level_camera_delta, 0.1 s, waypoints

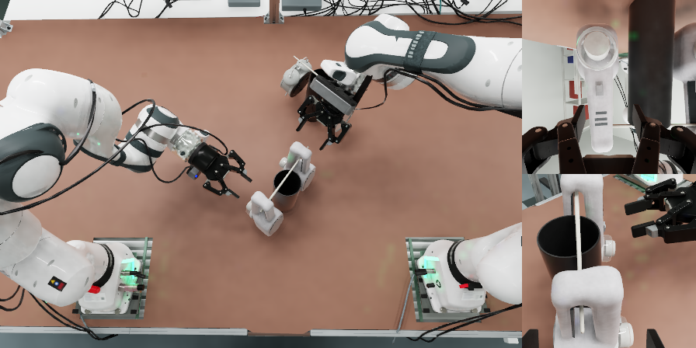R 124 815 373, -50 68 -53, -73 1 69, 83. L -68 875 249, 79 23 -57, 59 -1 81, 58. Camera 1041, -2 95 32, 100 2 0

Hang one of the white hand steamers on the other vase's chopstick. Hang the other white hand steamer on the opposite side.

R525465521499499496506 L458479519500503501531
